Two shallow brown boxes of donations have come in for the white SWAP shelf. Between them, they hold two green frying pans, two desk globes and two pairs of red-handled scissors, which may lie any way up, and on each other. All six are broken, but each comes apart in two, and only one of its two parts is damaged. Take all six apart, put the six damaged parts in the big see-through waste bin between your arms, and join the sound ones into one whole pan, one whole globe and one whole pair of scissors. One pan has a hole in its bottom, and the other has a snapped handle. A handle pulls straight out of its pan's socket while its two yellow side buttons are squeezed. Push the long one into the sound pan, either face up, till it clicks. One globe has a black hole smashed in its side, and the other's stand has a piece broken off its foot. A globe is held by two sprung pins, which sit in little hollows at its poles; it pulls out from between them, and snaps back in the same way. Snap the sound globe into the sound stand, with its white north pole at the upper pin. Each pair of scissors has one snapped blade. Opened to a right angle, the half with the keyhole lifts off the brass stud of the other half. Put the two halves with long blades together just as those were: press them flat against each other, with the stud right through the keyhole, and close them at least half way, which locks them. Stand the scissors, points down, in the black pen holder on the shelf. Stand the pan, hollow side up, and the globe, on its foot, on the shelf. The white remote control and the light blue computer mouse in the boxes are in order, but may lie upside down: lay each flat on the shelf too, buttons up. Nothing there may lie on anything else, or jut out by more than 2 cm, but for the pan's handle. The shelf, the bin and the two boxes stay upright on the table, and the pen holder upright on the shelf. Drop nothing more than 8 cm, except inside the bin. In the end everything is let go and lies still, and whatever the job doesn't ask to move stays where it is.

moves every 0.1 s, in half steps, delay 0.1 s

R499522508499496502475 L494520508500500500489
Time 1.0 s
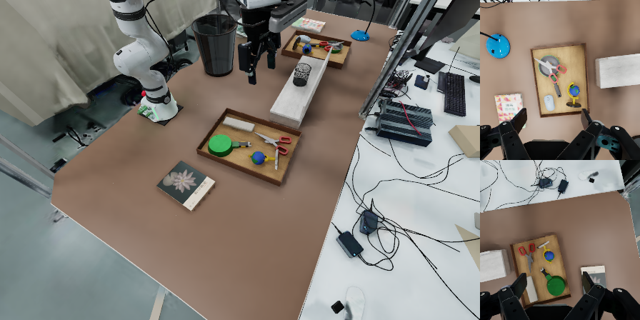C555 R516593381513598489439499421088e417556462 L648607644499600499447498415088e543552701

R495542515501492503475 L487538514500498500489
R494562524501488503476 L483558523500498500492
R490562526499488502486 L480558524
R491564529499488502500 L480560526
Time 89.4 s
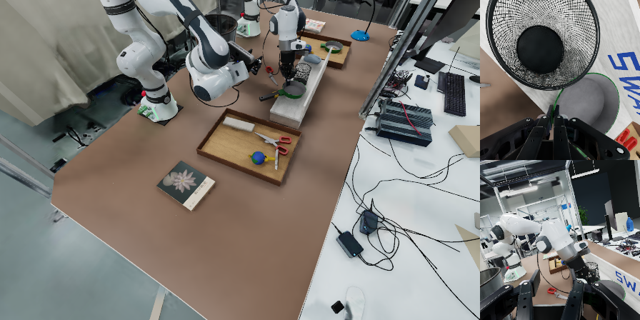C555 R518631481557506582578525443050e400550474 L566693511512596474544471415005e527596639

L504512500
L502516501
L500514500
L501510498
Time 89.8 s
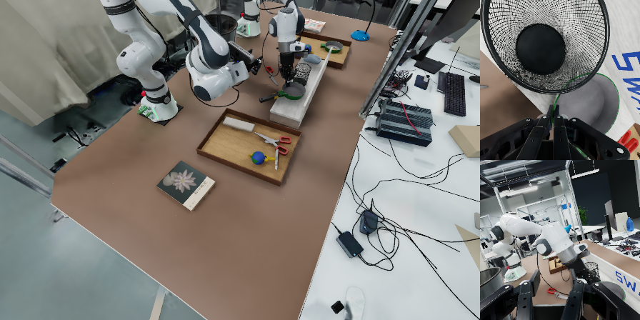C555 R518631481557506582578525443050e400550474 L566696511513595473544470415005e527596639

L501506498
hold
hold
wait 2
L500500500501500498540
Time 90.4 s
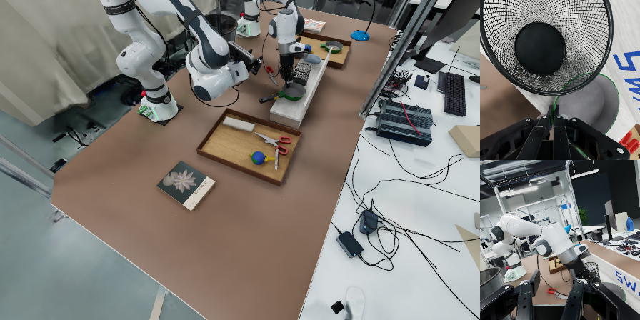C555 R518631481557506582578525443050e400550474 L566697511513595473543469415005e527597638

L502500501501500498540
L500502500500500500540
L501504503500500500540
L500504500500500500540
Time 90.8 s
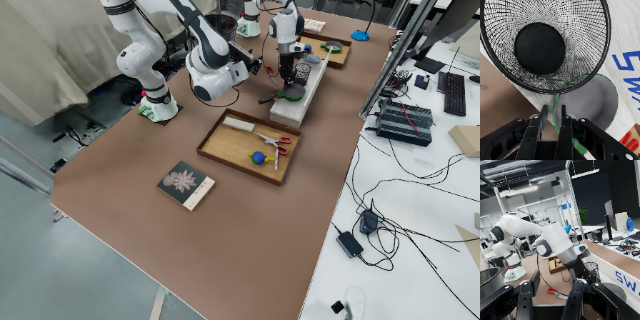C555 R518631481557506582578525443050e400550474 L566696511514595473543469415030e526597638

L498500499500500500540
L500500500500500500538
L500500500500500500529
L500500500500500500520
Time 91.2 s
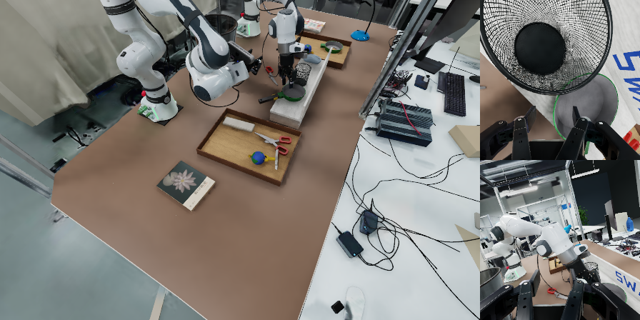C555 R518631481557506582578525443050e400550474 L566697511514595473543469415067e526597638

L500500500500500500511
hold
hold
hold
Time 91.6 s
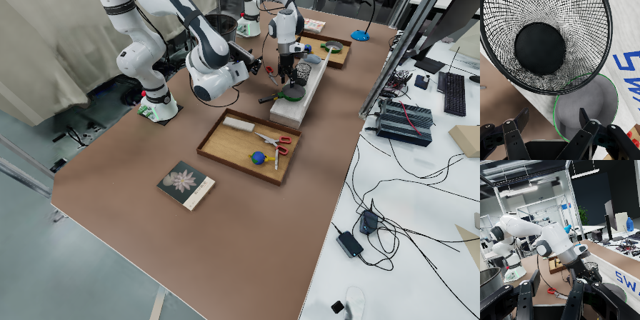C555 R518631481557506582578525443050e400550474 L566697511514595473543469415082e526596639

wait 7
L499478508
L497456516
L500434533504504502500
L505430546505506502500
L518442552505508502500
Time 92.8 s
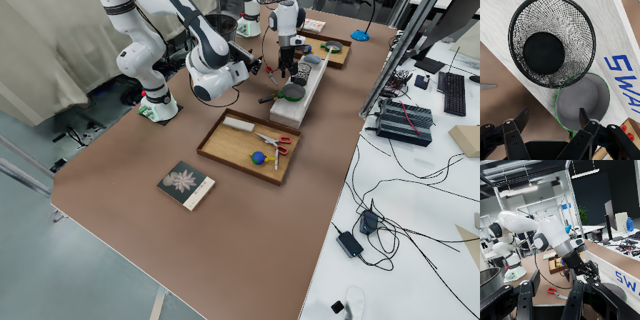C555 R518631481557506582578525443050e400550474 L566687515513596473542470414082e526590642

L522452554505510502500
L524460555506510505500
L523458552506512507500
L525462555506512507500
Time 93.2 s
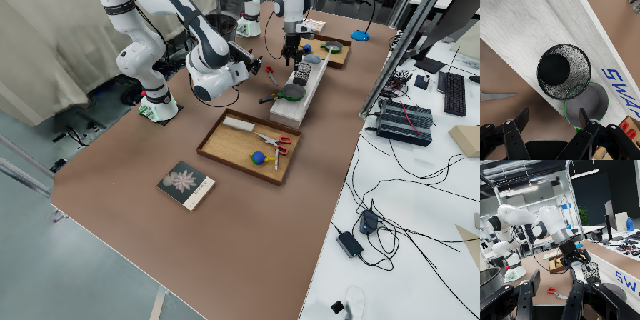C555 R518631481557506582578525443050e400550474 L571677525509597477537475410082e529579650

L525466557506512507500
L526474560506512505500
L526476560506512507500
L527484563506512507500
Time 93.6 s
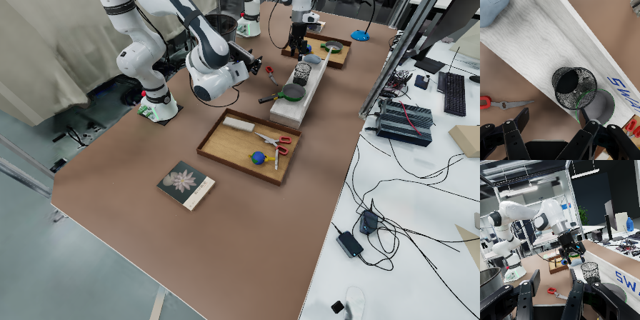C555 R518631481557506582578525443050e400550474 L577670537504598481530481407082e532572657

L528488563506512507500
L528494563504512506500
L527496563504510506500
L528500565504510506500
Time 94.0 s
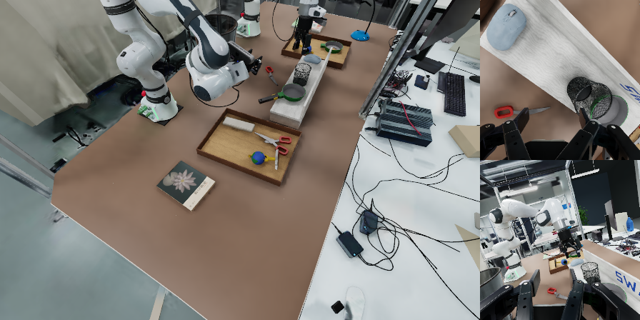C555 R518631481557506582578525443050e400550474 L584668550498599485523485404082e535567663

L528500565506512507500
L528500563503512508500
L528498563503512508500
L527498563503512508500
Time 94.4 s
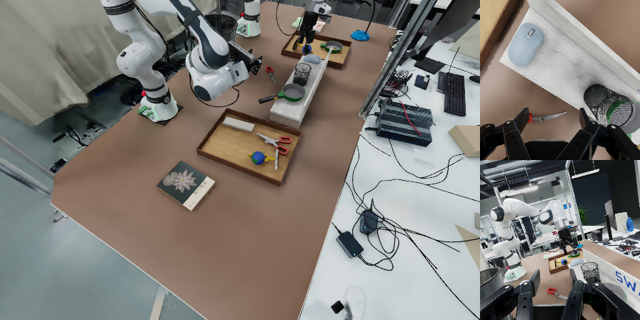C555 R518631481557506582578525443050e400550474 L590668563493599489515490402082e538563669

L527498563504510506500
L529498562504510506500
L528500563504512506500
L530500564503512508500
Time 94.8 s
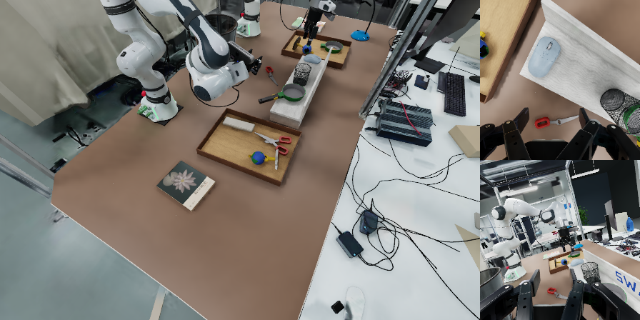C555 R518631481557506582578525443050e400550474 L597668576488599493508493401082e540561674

L530500564503510508500
L528498563503510508500
L527498563503512508500
L528502563503512508500
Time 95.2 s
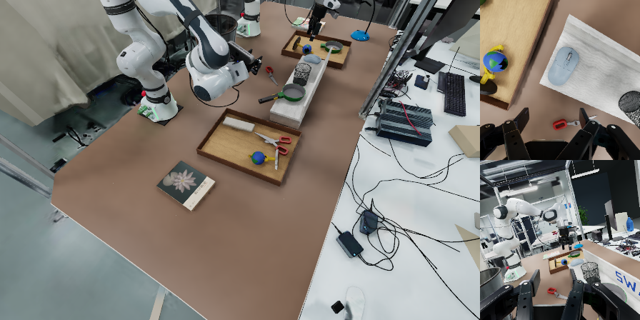C555 R518631481557506582578525443050e400550474 L604668589482598497500497400082e542560678

L530506564503512508500
L529510562501512507500
L528514559501512507500
L528522559503512508500
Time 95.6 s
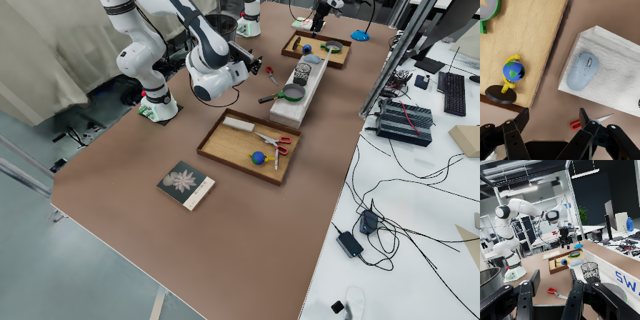C555 R518631481557506582578525443050e400550474 L610669602477597500491498400082e545559680

L528526559503512508500
L530532555503512508500
L529534553503510508500
L527538552503510508500
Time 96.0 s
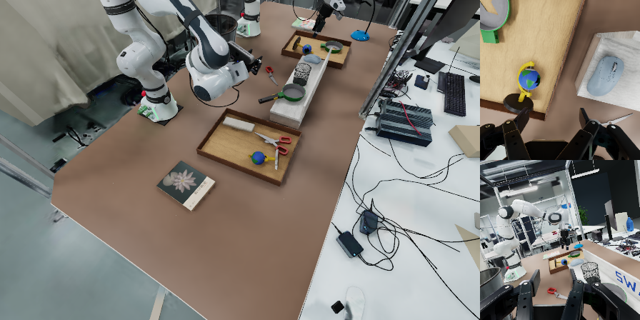C555 R518631481557506582578525443050e400550474 L615674613473596504484499401082e548560680

L526540549501512507500
L525540546501512507500
L522536543501510507500
L515522524503506503500
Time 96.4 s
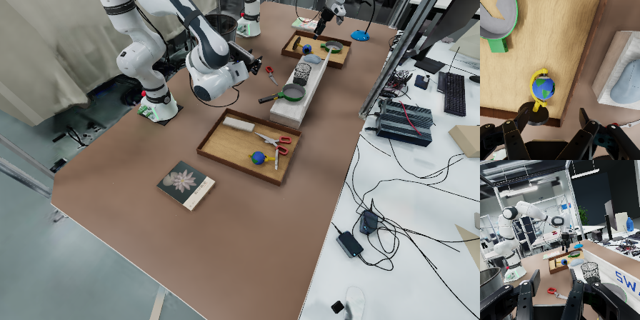C555 R518631481557506582578525443050e400550474 L621684625467594508476500403082e554564678

L510518518501504503500
L507518519501504503500
L508522521500504504500
L506520516
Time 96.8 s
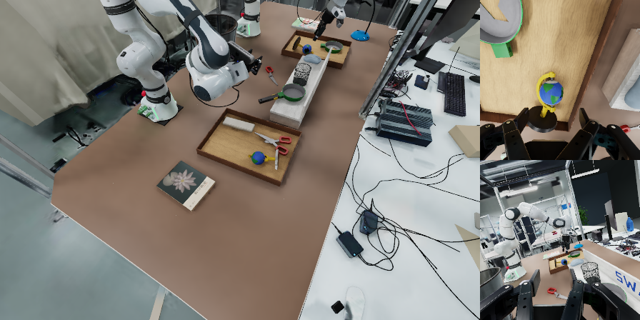C555 R518631481557506582578525443050e400550474 L623688629465593510473500404082e557566677

L500514504
L497516503
L498516504499502502500
L497514503
